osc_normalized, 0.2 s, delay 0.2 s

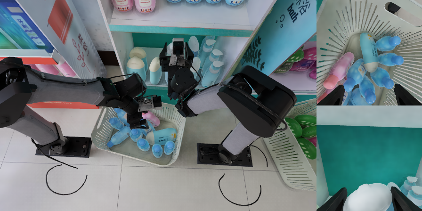R 348 -106 415, 99 2 12, 2 -100 4, 69. L 127 -1 222, -14 -49 -86, -96 -15 24, 76. Camera -99 -64 905, 39 2 -92, 5 -100 0

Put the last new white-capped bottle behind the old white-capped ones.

[0.096, -0.006, -0.001, 0.004, 0.048, -0.047, 0.37, -0.025, -0.071, -0.142, 0.056, 0.015, -0.044, -0.66]
